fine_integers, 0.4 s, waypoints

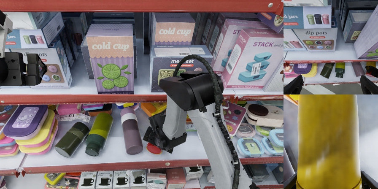R 367 -95 42, 54 5 -84, -34 -90 -27, 93. L 269 271 514, 83 -1 -55, -2 -100 0, 93. Camera -86 3 757, 73 -3 -68, -3 -100 1
36722,-9538,4215,-27955,6199,-7983,9320,26906,27052,51416,27616,-195,14792,9320

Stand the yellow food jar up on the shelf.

37604,-9742,7419,-27732,6268,-9007,6002,26907,27049,51423,27613,-196,14794,9320
